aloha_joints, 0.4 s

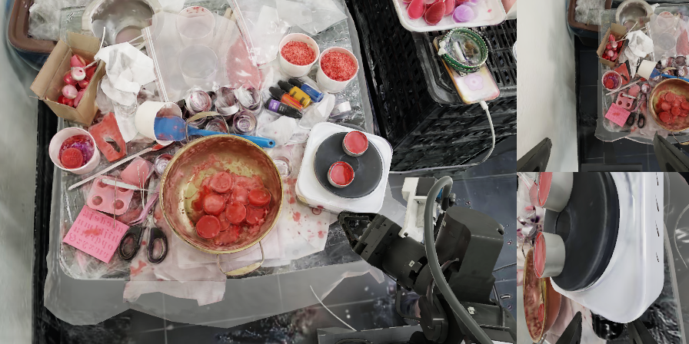R joints -13 48 4 -7 -33 31, 211 -183 31, 64 42 -65, -26 -67 -69, 39. L joints 13 78 99 -84 7 11, 277 273 317, 47 -2 -88, -1 -100 2, 92. Camera 106 6 678, 29 -8 -95, -9 -99 5
[0.224, 1.358, 1.725, -1.472, 0.129, 0.199, 1.00, -0.232, 0.832, 0.065, -0.127, -0.578, 0.546, 0.42]

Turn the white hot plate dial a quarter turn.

[0.224, 1.358, 1.725, -1.472, 0.129, 0.199, 1.00, -0.237, 0.843, 0.066, -0.121, -0.581, 0.538, 0.37]
